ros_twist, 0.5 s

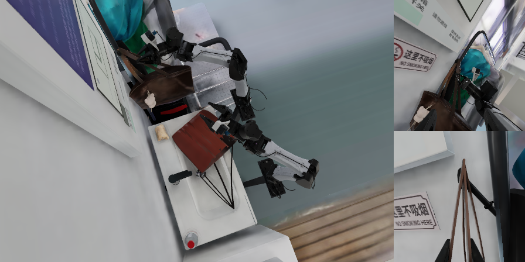R 499 -438 438, 97 20 12, 22 -95 -21, 22. L 292 -99 493, 65 -72 24, -71 -46 54, 58. Camera 431 208 1438, -8 -24 -97, -95 31 0

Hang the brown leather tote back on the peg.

right_twist: {linear: {x: 0.006, y: -0.013, z: -0.060}, angular: {x: 0.01, y: 0.03, z: 0.01}}
right_gripper: {position: 0.000}
left_twist: {linear: {x: 0.000, y: 0.000, z: 0.000}, angular: {x: 0.00, y: 0.00, z: 0.00}}
left_gripper: {position: 0.058}
